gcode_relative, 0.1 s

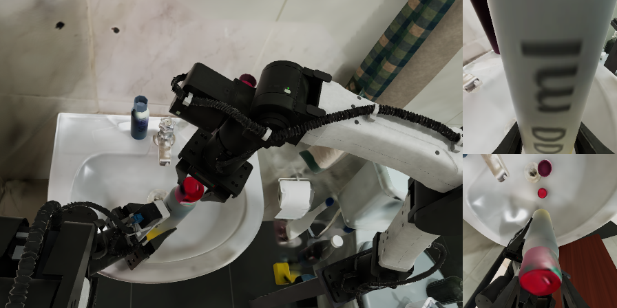R 228 39 173, -1 26 -96, -76 -63 -16, 41. L 226 78 35, 25 -93 -28, -97 -24 -5, 49. Camera 46 194 701, 36 -38 -85, -35 -90 26

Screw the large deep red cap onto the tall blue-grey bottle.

T1 G91 G1 X-1.3 Y-0.1 Z0.0 A-0.2 B0.3 C-0.5 S0.0
T2 G91 G1 X-0.6 Y-0.4 Z0.5 A0.0 B0.1 C-0.3 S7.4
